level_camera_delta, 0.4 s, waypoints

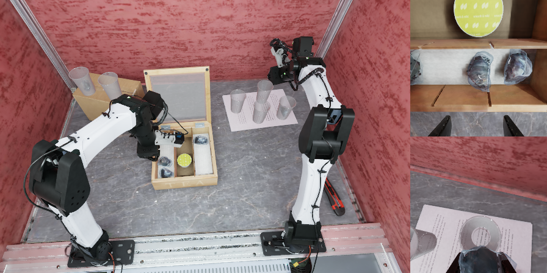R 271 647 720, -23 72 65, 95 1 32, 32. L -182 710 402, 6 100 0, 9 -1 -100, 50. Camera 821, -1 83 55, 100 1 0

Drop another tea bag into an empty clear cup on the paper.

R492519523502500501468 L521523506499500500501
